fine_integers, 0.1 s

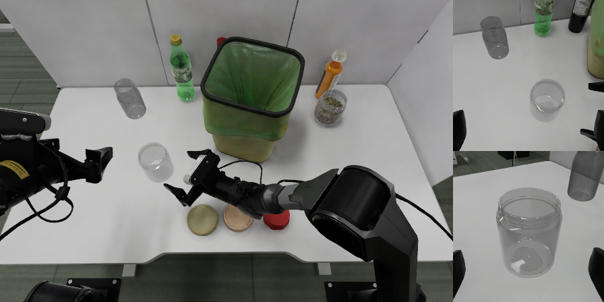R 303 126 103, 46 84 -28, 88 -48 1, 99. L 241 268 313, 75 -12 -65, -17 -99 0, 99. Camera 0 -3 722, 50 2 -86, 1 -100 -1
30255,12586,10279,-18249,-10845,-13709,9865,24059,26821,31261,27869,-2371,12770,9882

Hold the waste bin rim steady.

30215,12273,10924,-18092,-10851,-13811,9924,24057,26841,31235,27883,-2372,12765,9939
